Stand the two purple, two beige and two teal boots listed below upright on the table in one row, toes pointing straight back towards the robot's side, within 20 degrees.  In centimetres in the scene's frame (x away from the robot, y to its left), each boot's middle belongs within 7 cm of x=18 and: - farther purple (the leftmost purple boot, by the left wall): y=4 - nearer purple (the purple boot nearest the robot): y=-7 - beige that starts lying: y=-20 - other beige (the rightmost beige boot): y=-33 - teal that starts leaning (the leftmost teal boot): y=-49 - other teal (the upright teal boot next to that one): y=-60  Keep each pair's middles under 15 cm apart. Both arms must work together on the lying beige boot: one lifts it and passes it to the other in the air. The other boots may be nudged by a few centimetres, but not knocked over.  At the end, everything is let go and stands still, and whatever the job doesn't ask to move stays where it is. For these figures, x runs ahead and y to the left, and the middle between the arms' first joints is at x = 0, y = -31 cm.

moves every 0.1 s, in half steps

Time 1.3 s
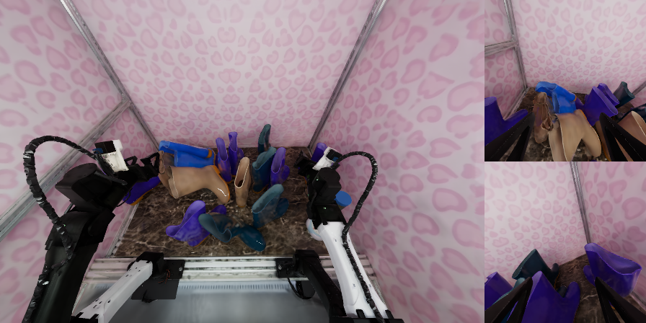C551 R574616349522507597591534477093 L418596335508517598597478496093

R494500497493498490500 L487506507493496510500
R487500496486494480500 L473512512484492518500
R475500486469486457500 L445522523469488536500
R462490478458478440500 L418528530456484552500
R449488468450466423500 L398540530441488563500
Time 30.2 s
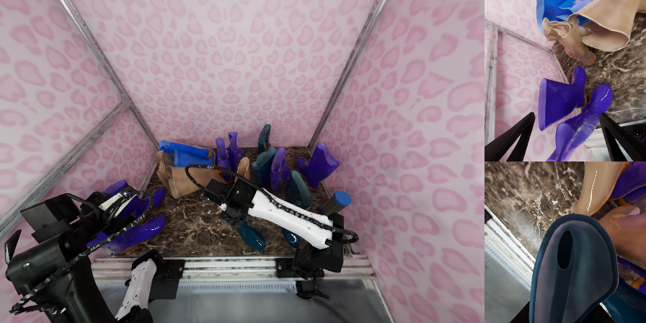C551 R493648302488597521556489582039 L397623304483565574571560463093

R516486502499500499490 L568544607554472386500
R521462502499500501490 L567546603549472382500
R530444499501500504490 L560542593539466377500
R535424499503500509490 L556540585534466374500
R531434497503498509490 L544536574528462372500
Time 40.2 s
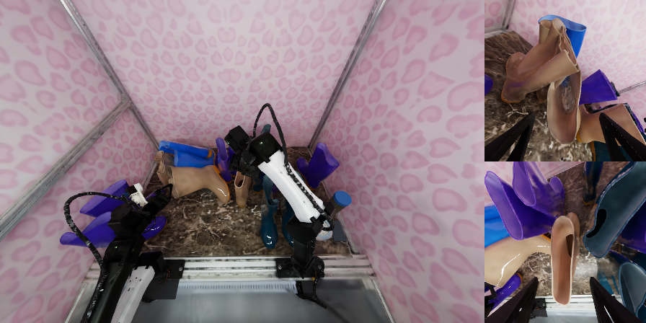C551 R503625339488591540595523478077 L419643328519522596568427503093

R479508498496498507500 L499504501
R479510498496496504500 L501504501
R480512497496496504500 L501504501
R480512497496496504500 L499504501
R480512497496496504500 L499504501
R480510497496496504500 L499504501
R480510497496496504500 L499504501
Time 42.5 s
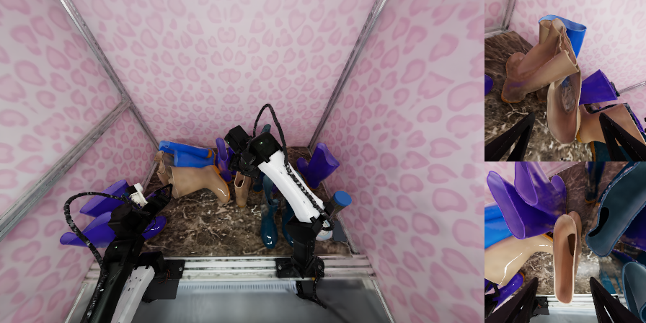C551 R502626339486591539594524477079 L419643328519522596568427503093

R473540507484498501509 L499504501
R474570508475498497505 L500504500
R480590508469498491500 L501504501
R487592504470500490500 L499504501
R494588506473500490500 L499504501
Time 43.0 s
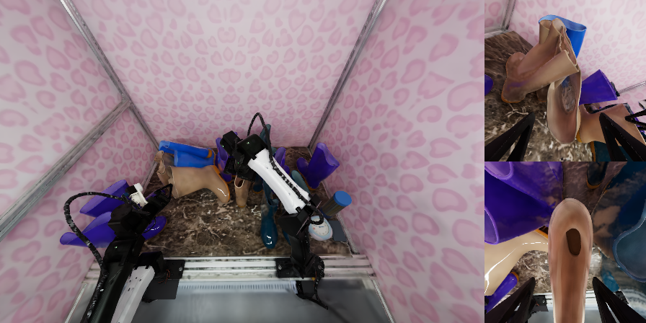C551 R499639340490596525596516475085 L419643328519522596568427503093

R496570501479500493500 L499504501
R496552504486500497500 L501504501
R494532503492498500460 L501504501
R496522501494498500460 L499504501
R496514501497498500460 L499504501
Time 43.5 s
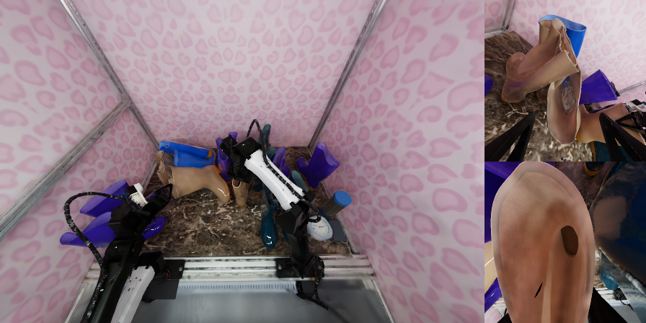C551 R499646340493598518596511474055 L419643328519522596568427503093

R494512503497498500460 L499504501
R494512503499498501460 L501504501
R494512503499500501460 L499504501
R494512503 L499504501
R494512503 L499504501
R494500497501500501490 L500504500
R494486491503502503490 L500504500
R496466479508504506490 L500504500
R498446466514508509490 L501504501
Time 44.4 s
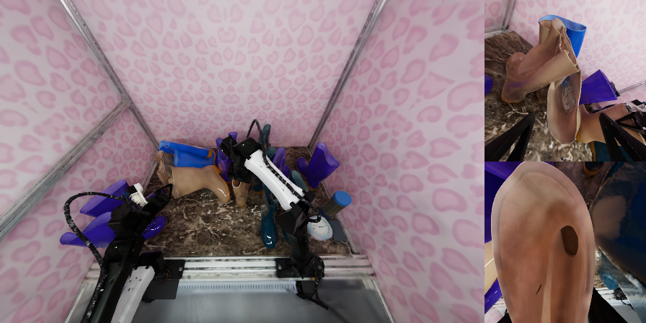C551 R499646340494598519595511472055 L419643328519522596568427503093

R498436460515508510490 L500504500
R500426458518508513490 L499504501
R504428476520508514490 L499504501
R510436493520508512490 L499504501
R510448504518506510490 L499504501
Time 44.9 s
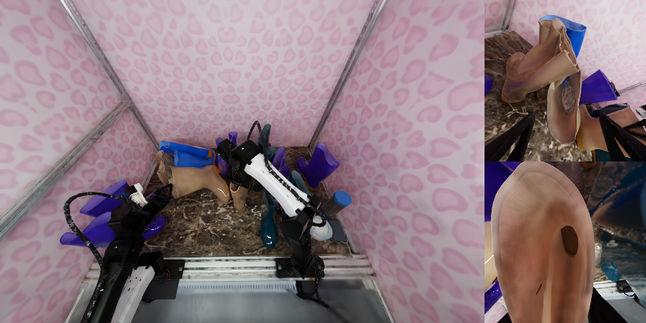C551 R497642333493598520594513469055 L419643328519522596568427503093

R508456506518504507490 L499504501
R507456507518502507490 L501504501
R507456507518502507490 L501504501
R506456509518500507490 L500504500
R506456509518500507490 L499504501
R506456509518500507490 L499504501
R506456509518500507490 L499504501
R506456509518502507490 L499504501
R506458509518502507490 L500504500
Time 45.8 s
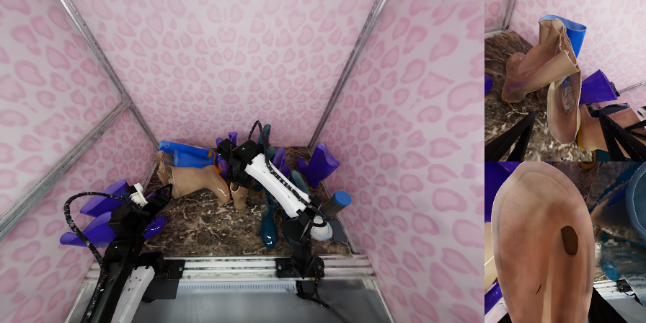C551 R498640333493598521594514469055 L419643328519522596568427503093

R506462509515502507490 L501504501
R501472510514500506490 L501504501
R498478510510500504490 L499504501
R497480511510500504490 L499504501
R497480511510500504490 L499504501
R497480511510500504490 L501504501
R497480511510500504490 L499504501
R497480511510500504490 L499504501
R497480511510500504490 L499504501
R497482508510500504490 L501504501
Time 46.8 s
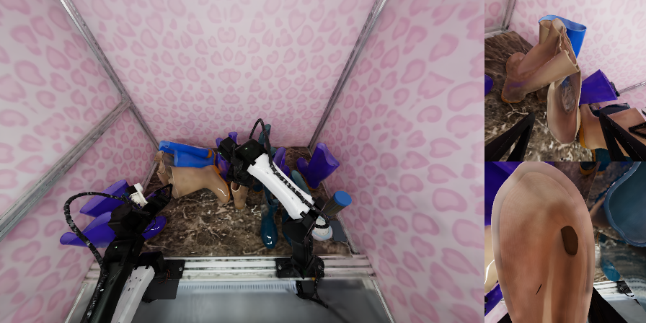C551 R499638333491597524594516469055 L419643328519522596568427503093

R497486508508500503490 L501504501
R497488506506500503490 L499504501
R497490503 L499504501
R497490503 L499504501
R499494501 L500504500
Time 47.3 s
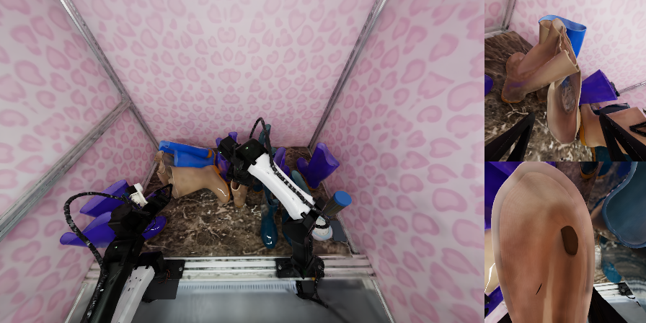C551 R498637333491596526594517469055 L419643328519522596568427503093

R499494501 L499504501
R499494479503498500490 L500504500
R499494456503496497490 L501504501
R494496408499500499490 L501504501
R489498371496508501490 L499504501
R483498354494532511490 L499504501
R482496353493556518490 L499504501
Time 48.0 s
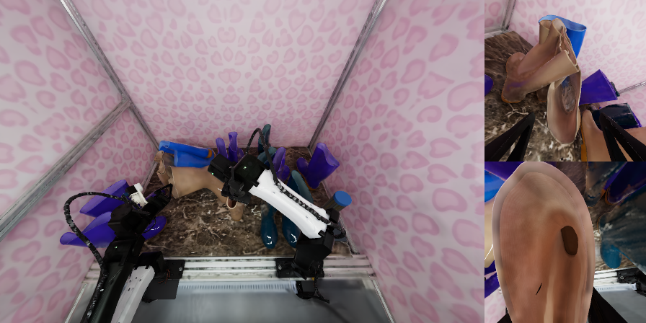C551 R495635312489596525593519469055 L419643328519522596568427503093

R486512391493570515490 L500504500
R489530426491574508490 L499504501
R493554470492562494490 L500504500
R493570499493546482490 L501504501
R491568511495530477490 L501504501
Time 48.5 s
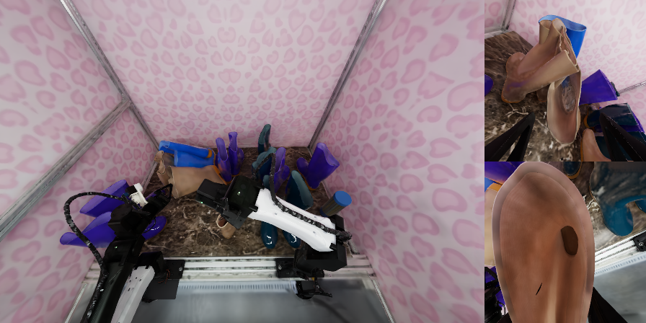C551 R491637298489597524577523441055 L419643328519522596568427503093

R490570513495518474490 L499504501
R496556507496510479490 L499504501
R503540503497506483490 L499504501
R510530502497504483490 L501504501
R514530500497502483490 L499504501
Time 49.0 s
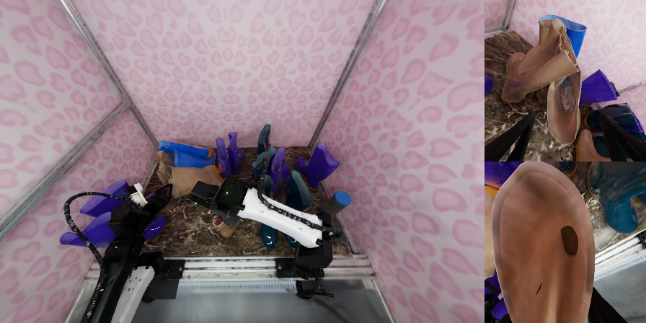C551 R488641299493597523575521437055 L419643328519522596568427503093

R514530500496502482490 L500504500
R516530499497502480490 L499504501
R516530499496502482490 L501504501
R514530500497502483490 L500504500
R514530500497502483490 L499504501
R516530499497502480490 L499504501
R516530499497502480490 L500504500
R514530500497502480490 L501504501
R514530500496502482490 L500504500
R514530500497502483490 L499504501
R514530500497502483490 L499504501
R514530500497502483490 L500504500
R516530499496500482490 L501504501
R516530499496500482490 L500504500
R516530499496502482490 L499504501
R516530499496502482490 L499504501
R516530499497502483490 L500504500
R516530499497500483490 L501504501
R516530499496500482490 L500504500
R516530499496502482490 L499504501
R516530499496502482490 L499504501
R516534499497502480490 L500504500
R516540499497502480490 L501504501
R516544499496502479490 L500504500
R516546499496500479490 L499504501
R516542499496500482490 L499504501
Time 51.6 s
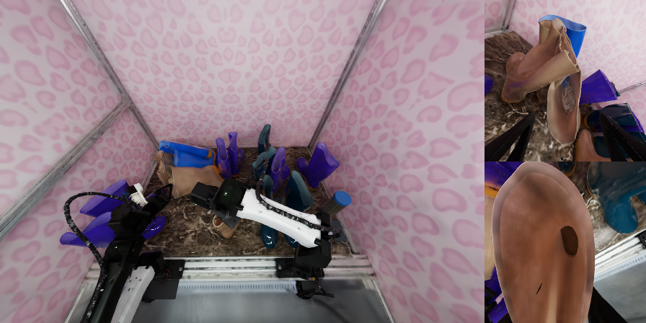C551 R488643299494597523575519436055 L419643328519522596568427503093

R516540499497500483490 L500504500
R516534499497502483538 L501504501
R517528497497502483538 L499504501
R517524497496500484532 L499504501
R520528489492500483500 L499504501
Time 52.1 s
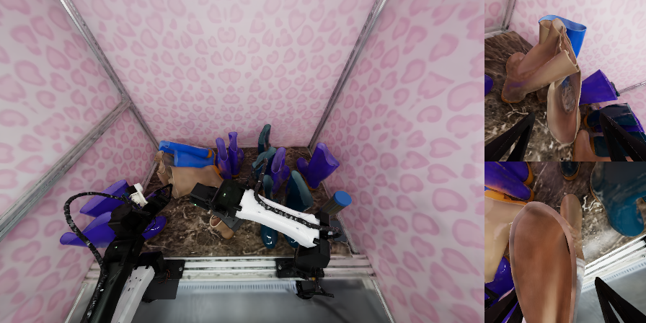C551 R487643301494596527574522437092 L419643328519522596568427503093

R519508482490500490500 L501504501
R519488479490498493500 L501504501
R516442473493496513500 L500504500
R517410466495496527500 L499504501
R522404462498468524500 L499504501
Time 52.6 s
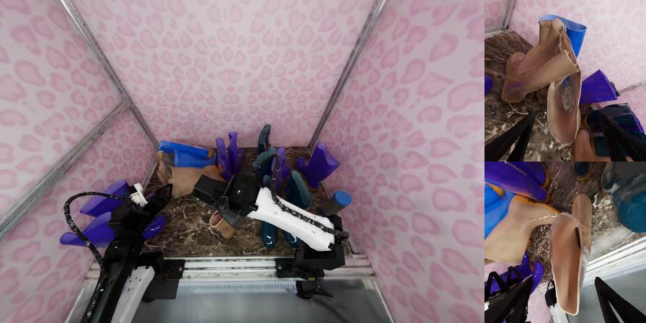C551 R486628301477591533569539439092 L419643328519522596568427503093

R520412461504442516500 L499504501
R514460469511410489500 L499504501
R507504479517392469500 L499504501
R503536486525380454500 L501504501
R502546487527374451500 L501504501
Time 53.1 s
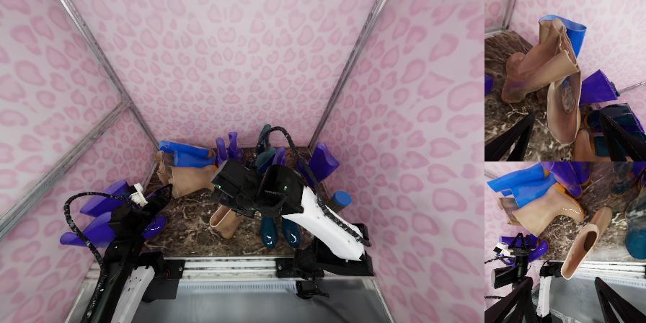C551 R490612300458584534587548488092 L419643328519522596568427503093

R502544487530372451500 L500504500
R502544487532370452500 L499504501
R502544487533368454500 L499504501
R500544486533368456500 L499504501
R499546487533368459500 L499504501
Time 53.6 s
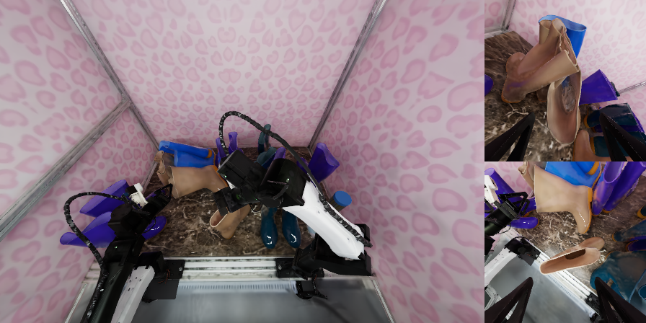C551 R492613302456585528578521560092 L419643328519522596568427503093

R499546487533368462500 L500504500
R499548487533368462500 L501504501
R497550486533366465500 L501504501
R497554486531366466500 L499504501
R497556486531366469500 L499504501
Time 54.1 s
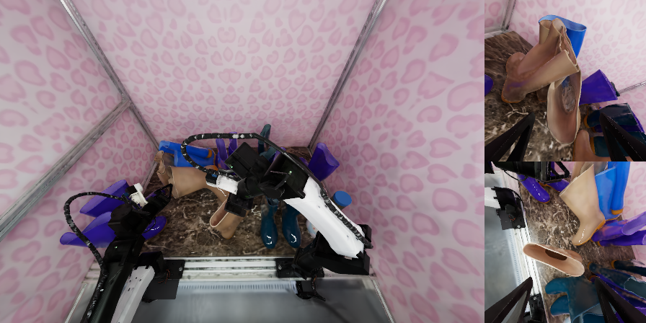C551 R494613305453585524519484597092 L419643328519522596568427503093

R496556484530368471500 L499504501
R495556483530366473500 L501504501
R493552482529374478500 L499504501
R493556482524380479500 L499504501
R490554479514402483500 L499504501
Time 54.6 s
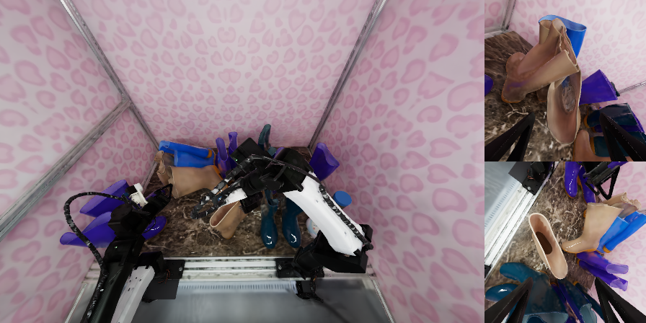C551 R495615308451585517452457576092 L419643328519522596568427503093

R489550477506420486500 L501504501
R488548476493446487500 L501504501
R488546476485466490500 L499504501
R489546477477478491500 L499504501
R487546479475486491500 L499504501
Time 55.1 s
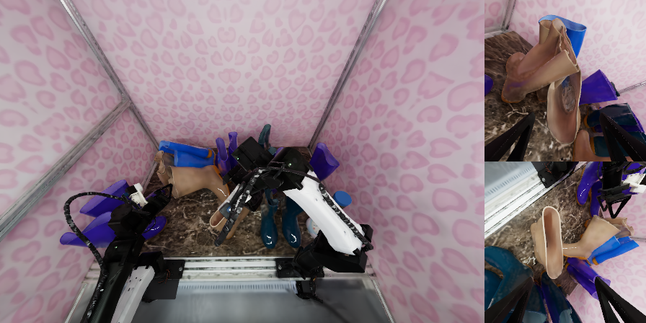C551 R495615307449585515434451557092 L419643328519522596568427503093

R489546480475490491500 L501504501
R487548479472490491500 L500504500
R489546477472492491500 L500504500
R489548477472492491500 L499504501
R489548480472492491500 L499504501
R489548480472492491500 L499504501
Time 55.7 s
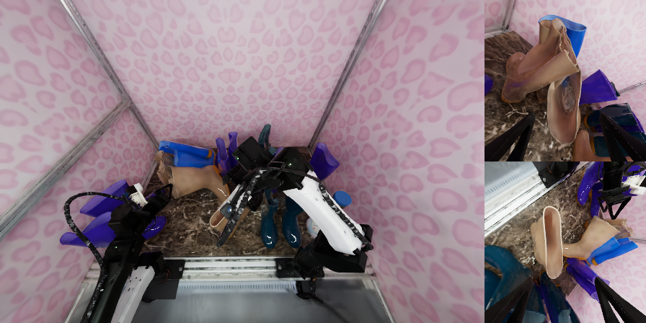C551 R495615307449585514433451556092 L419643328519522596568427503093

R487548479472492491500 L500504500
R489548477472494491500 L501504501
R489548477472494491500 L501506501
R489548477472494491500 L499504501
R489546480472494491500 L499504501
R490546479472494491500 L499504501
R489542480475494491500 L501504501
R490540482476494493500
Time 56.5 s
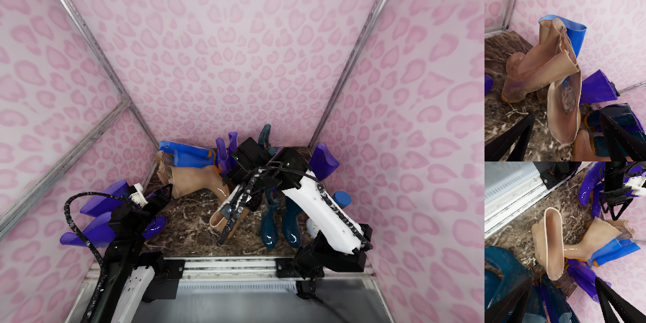C551 R495616307449585513433452556092 L419643328519522596568427503093

R492540483476494493500 L499504501
R492540483476494493500 L499504501
R492536483476494493500 L499504501
R492536483479494493500
R492536483479494493500 L499504501
R492536483479494493500 L500504500
R492534483479494493500 L501504501
R485542484476496490500 L501504501
R478550486475496486500 L499504501
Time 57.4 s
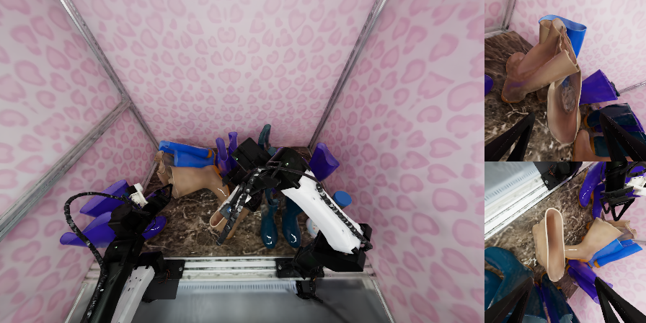C551 R495617307450586511432453557092 L419643328519522596568427503093

R469572486472498480500 L499504501
R463586485469500474500 L499504501
R470600481466500469500 L501504501
R478612483465500464500
R486622480462500461500 L500504500
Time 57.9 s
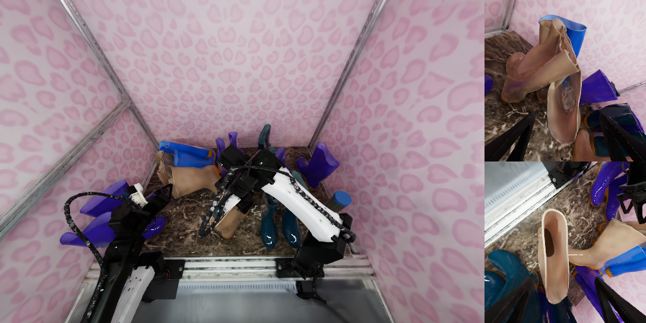C551 R489628307461592503427467560092 L419643328519522596568427503093

R490622476464500460500 L499504501
R492612474464500463500 L499504501
R493604473466500466500 L499504501
R497586475469500471500 L499504501
R502574473471500476500 L500504500
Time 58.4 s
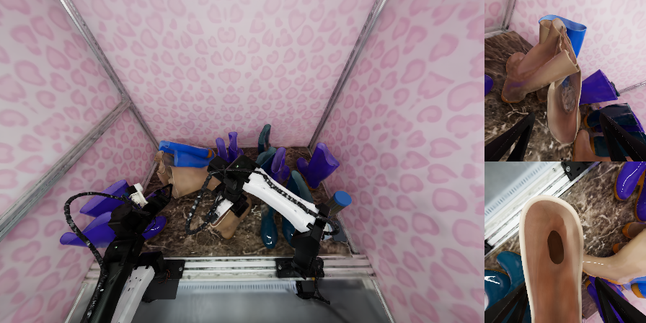C551 R487643307475597494423485562092 L419643328519522596568427503093

R503556475476500481460 L501504501
R503546475478500486460 L501504501
R503540475479500487460 L499504501
R502538476479500487460 L499504501
R502538476480500488460 L499504501
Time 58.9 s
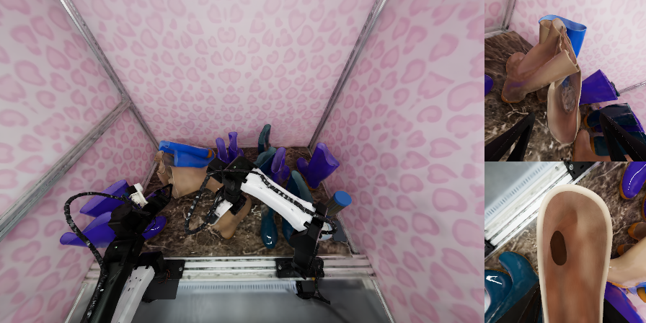C551 R487645306477597492423487562058 L419643328519522596568427503093

R500538477480500488460 L501504501
R500538477480500488490 L499504501
R503538477480500488490 L499504501
R502522473483504491490 L499504501
R500506469486508494490 L501504501
R499482465492522500490 L501504501
R496456462494532508490 L499504501
R496448465496534513490 L499504501
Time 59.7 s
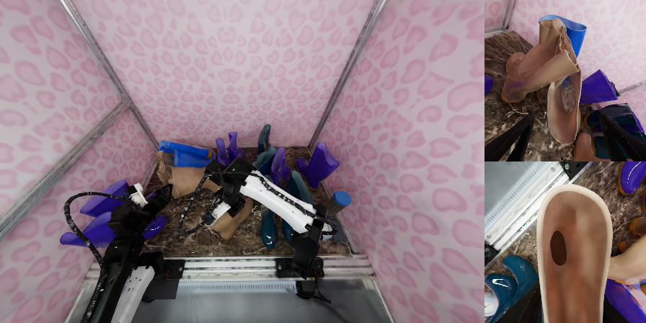C551 R486643304478597494429488569058 L419643328519522596568427503093

R497442472496534516490 L499504501
R499454482496524513490 L501504501
R499470484494516508490 L500504500
R500484483491508506490 L500504500
R502488482493504504490 L499504501
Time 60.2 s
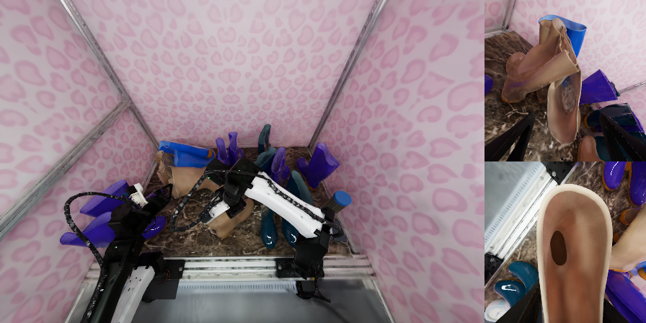C551 R486638303473596499438484577058 L419643328519522596568427503093

R502488482493502504490 L499504501
R502488482493500504490
R500488480493500504490 L500504500
R500488480491498506490 L501504501
R500488480491498506490 L501504501
R500488480491498506490 L499504501
R500488480491498506490 L499504501
R500488480491498506490 L499504501
R500488483493498504490 L501504501
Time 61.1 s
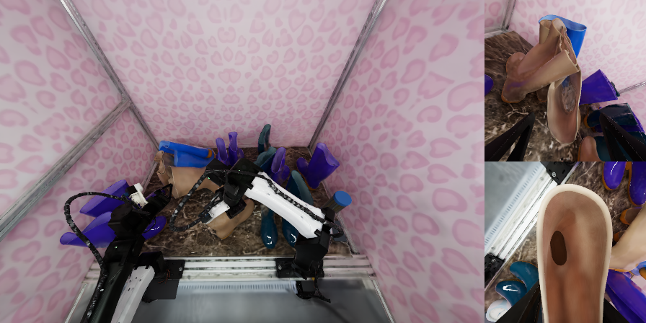C551 R486638303473596498439484578058 L419643328519522596568427503093

R499488484493500504490
R499490490
R499492493 L499504501
R497494494 L499504501
R497494494 L499504501
R497494494 L499504501
R497494494
R497494494
R497494494
R497494494
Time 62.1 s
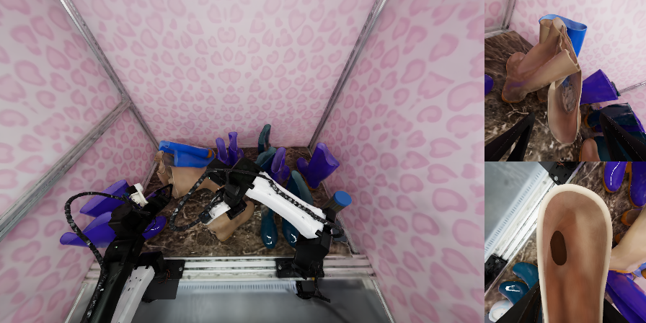C551 R487637302473596497439486578058 L419644329519522596569427503093

R496494496
R497496497
hold
hold
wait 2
R497492500501510501490
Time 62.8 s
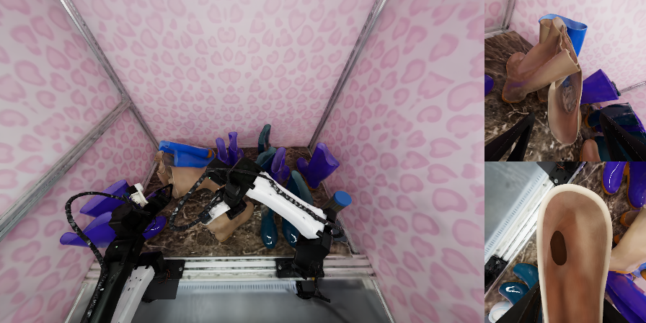C551 R486637301472596496439485578058 L419644329519522596569428503093

R497482500503522503490
R494470503504546507490
R496460510506566509490
R498462521503584509490
R498468533503596509490
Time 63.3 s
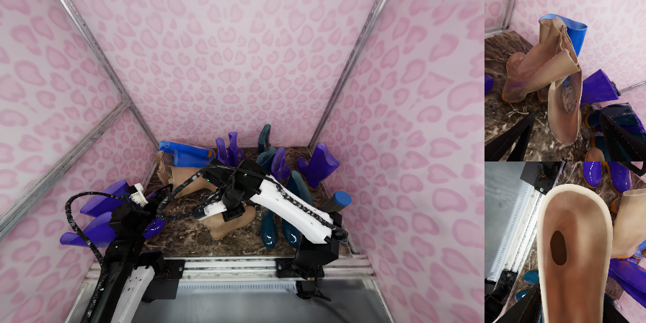C551 R486631300468595504466484592058 L419644329519522596569428503093

R505480540499602507490
R511486543497606508490
R521490544496608510490
R526488544497608511490
R536492543496608510490
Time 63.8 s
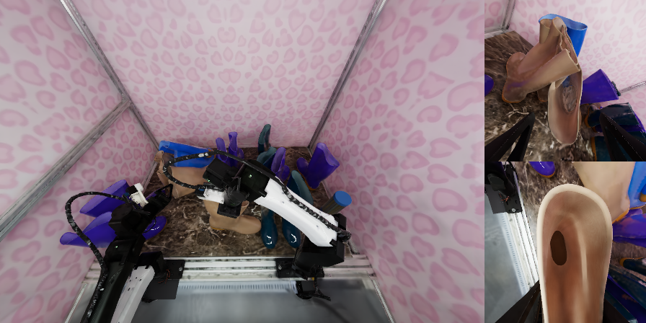C551 R489628303471594518525489596058 L419644329519522596569428503093

R546500544494608508490
R555508544491608508490
R560512544490608510490
R562514543490608510490
R560514539489608511490
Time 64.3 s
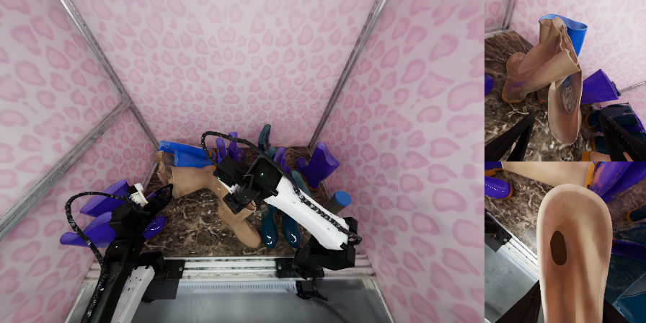C551 R498628307479594525577501564058 L419644329519522596569428503093

R553520534487606513490
R551528532486606511490
R536542529487596504490
R522552529489584497490
R507558527493564490490
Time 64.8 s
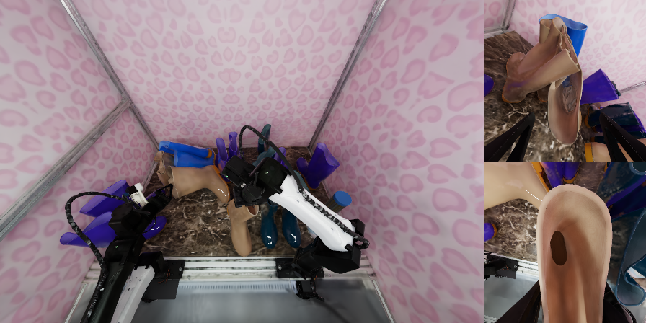C551 R506632308487596524599510514058 L419644329519522596569428503093

R495562527495548483490
R490562530497532480490
R487560530499522479490
R491546523502514482490
R496532521503508486490
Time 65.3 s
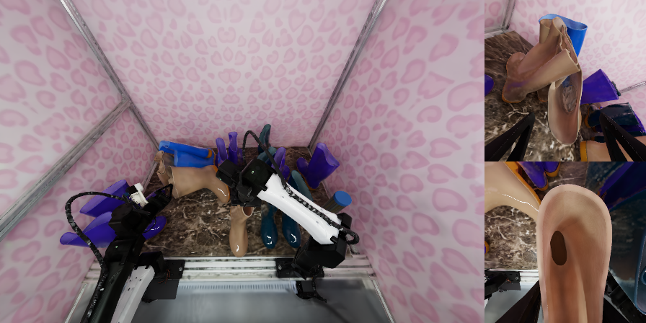C551 R504638310496598521600505497058 L419644329519522596569428503093

R500526520504506487490
R501526521504504487490
R501526521504504487490
R501526521504504487490
R501526521504504487490
R501526521504504487490
R500532520504502484490 L503506509501502499500
R500540520502502482490 L507512516504504496500
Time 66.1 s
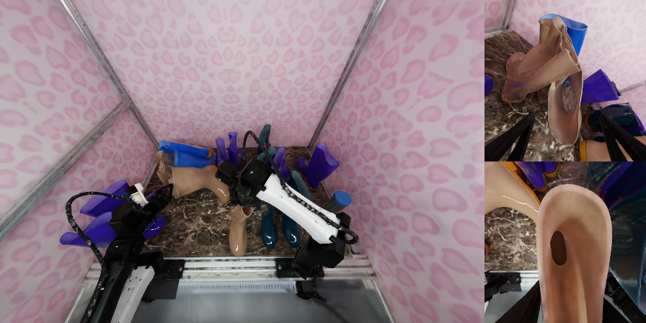C551 R504639310497598521600504496058 L419645329519522596569428503093

R496542518502502482490 L519522537501508493500
R493538515500500483490 L531524554501514493500
R486530514503500486490 L542516565500518494500
R480526511503500489490 L545508568501518493500
R472520511504500490535 L539490554506516494500
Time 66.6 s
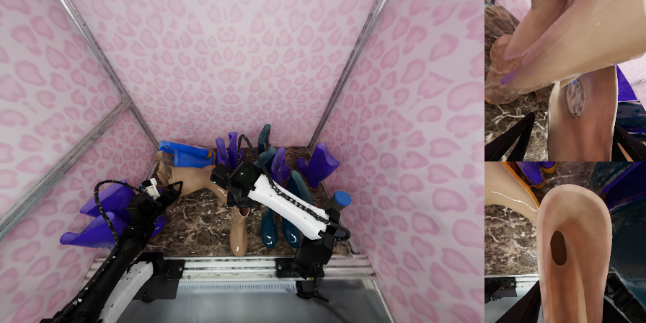C551 R501643311502598520600499497060 L425656340528531591567426504093

R465516512506500492535 L531474543510512496500
R460510514507500493530 L515466527510506496460
R467522512506500486500 L508466517511502497460
R482510507509500489500 L503476511506500497460
R494488503511500494500 L494488508501496499460
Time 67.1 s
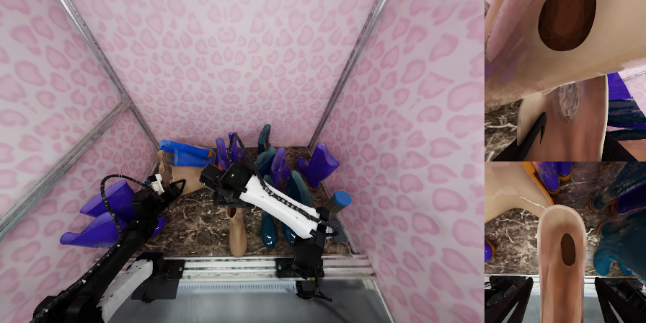C551 R492640311495597525600505498092 L428654343534527590566425498058

R501436496524500510500 L494486508501496499460
R504392493535498522500 L494486508503496500460
R492386494556484520500 L494486508
R477404500571472512500 L494488508
R459458512579466495500 L500458508507496501490
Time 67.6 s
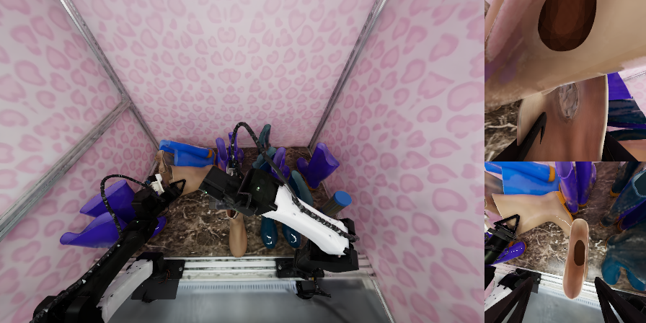C551 R489620306473584548596523514092 L428654343534527590566425498058

R440496528584466482500 L504428507511496506490
R432514536584472480500 L510384502514494509490
R430506537584478485500 L514344494521494513490
R439494532581486494500 L514326492528494512490
R446486528576492498500 L513318493535496505490
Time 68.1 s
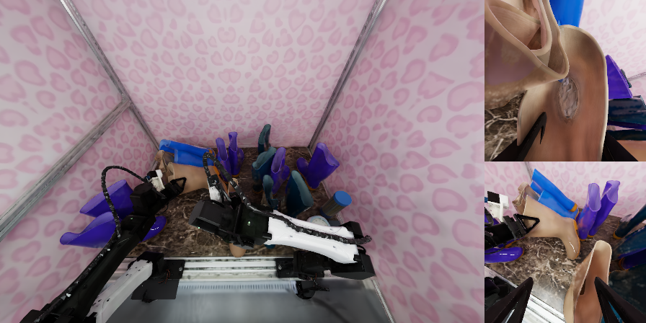C551 R478624306465559573591505541092 L431647341529536589574433503058

R453482521569500505500 L506340500538496496490
R457486517562504506500 L501362504538496490490
R463490511555508510500 L500378506538498488490
R470492507549510513500 L503378506537500486490
R479490504542512515500 L507372507541502485490
